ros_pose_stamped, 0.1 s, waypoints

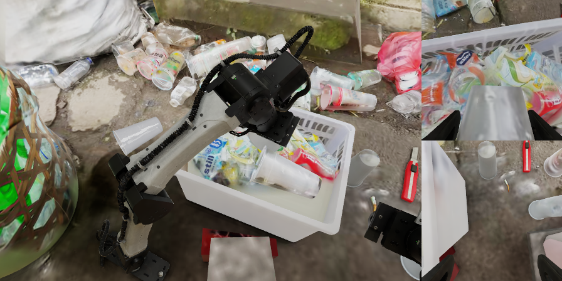R 277 -277 302, 47 -1 -88, 0 -100 1, 94. L 388 21 294, 42 -20 -88, -13 -98 16, 77. Camera 20 -15 832, 44 24 -87, 46 -89 -1
right_pose: {position: {x: 0.2768, y: -0.2766, z: 0.3021}, orientation: {x: 0.970, y: 0.002, z: 0.243, w: 0.004}}
right_gripper: {position: 0.0940}
left_pose: {position: {x: 0.3884, y: 0.0211, z: 0.2937}, orientation: {x: 0.969, y: -0.048, z: 0.222, w: 0.091}}
left_gripper: {position: 0.0766}

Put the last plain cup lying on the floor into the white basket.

right_pose: {position: {x: 0.2767, y: -0.2765, z: 0.3022}, orientation: {x: 0.970, y: 0.002, z: 0.243, w: 0.004}}
left_pose: {position: {x: 0.3947, y: 0.0160, z: 0.2704}, orientation: {x: 0.970, y: -0.053, z: 0.225, w: 0.082}}
left_gripper: {position: 0.0940}
